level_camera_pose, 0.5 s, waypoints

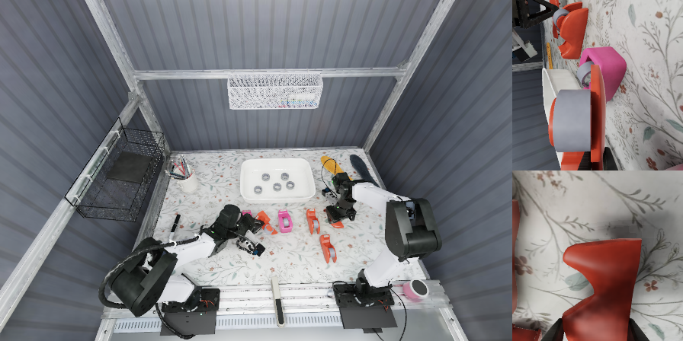R 330 847 413, -2 100 0, 94 2 35, 46. L 7 793 366, 75 53 40, -45 85 -27, 9. Camera 886, -1 77 63, 100 1 0
R583712353498600500594502535046 L502698342575553540455585473009

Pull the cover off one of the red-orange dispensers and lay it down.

R583716354500600500594500535000 L502698341576553539455585473000
